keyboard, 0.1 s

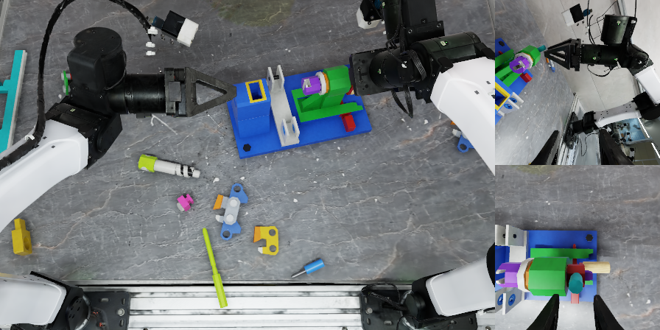R 211 663 395, -13 88 45, 97 3 23, 34. L -26 575 307, 99 12 8, 15 -90 -40, 39. Camera 815, 1 95 32, 100 -1 0

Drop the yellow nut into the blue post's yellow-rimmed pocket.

R> r1 w1 L> a10 f4 s5 q1 j2
